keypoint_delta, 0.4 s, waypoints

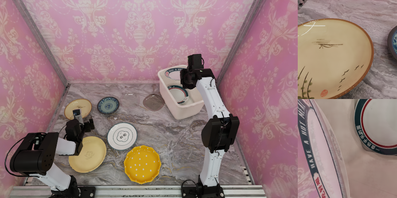R 194 632 643, -13 75 65, 8 66 -74, 5. L -390 816 493, -18 39 90, 98 4 18, 93. Camera 883, 0 78 62, 100 0 0

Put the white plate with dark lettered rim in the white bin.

R506612519503505494503498502 L500500500
